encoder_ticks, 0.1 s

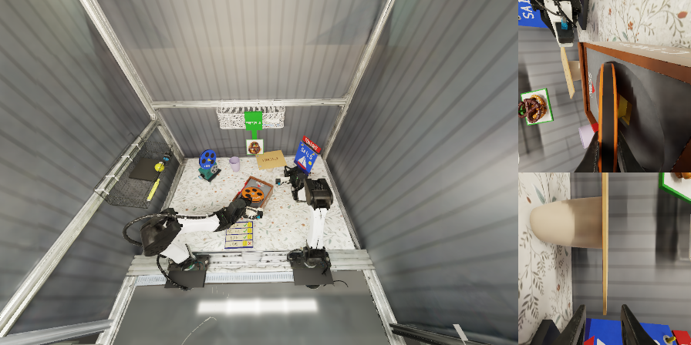R joints -1 126 52 69 -22 -92, 530 -242 108, 93 37 -7, 7 1 100, 34. L joints -55 91 39 23 -23 77, 294 -6 121, 78 -43 -45, -40 22 -89, 14. Camera -135 -67 901, 63 1 -78, -2 -100 -2
2042,3478,2638,2837,1799,1004,34,1418,3087,2492,2308,1782,2926,14

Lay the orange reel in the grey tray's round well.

2042,3478,2638,2837,1799,1004,34,1418,3087,2491,2308,1783,2926,26
